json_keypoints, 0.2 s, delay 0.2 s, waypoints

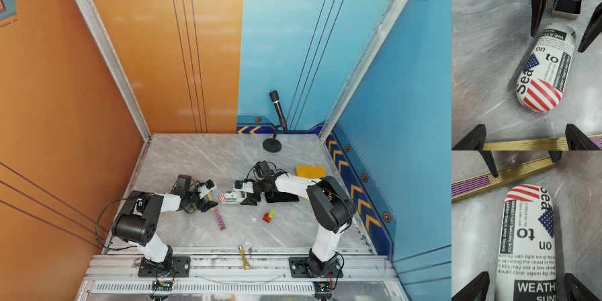R 298 -24 39, 4 64 -77, 100 1 6, 73. L 293 122 37, 30 -77 -56, -93 -37 1, 77. Camera -133 54 880, 65 1 -76, 0 -100 0
{"right": {"points": [293.4, -100.8, 130.8, 251.1, -24.3, 36.3, 344.2, -23.2, 41.5]}, "left": {"points": [256.7, 214.9, 103.7, 248.0, 104.3, 37.1, 338.2, 140.4, 36.0]}}

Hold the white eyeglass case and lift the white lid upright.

{"right": {"points": [293.7, -98.9, 132.2, 252.8, -21.8, 37.4, 346.8, -21.0, 44.3]}, "left": {"points": [256.3, 199.5, 94.4, 247.8, 89.0, 27.1, 338.6, 125.6, 27.0]}}
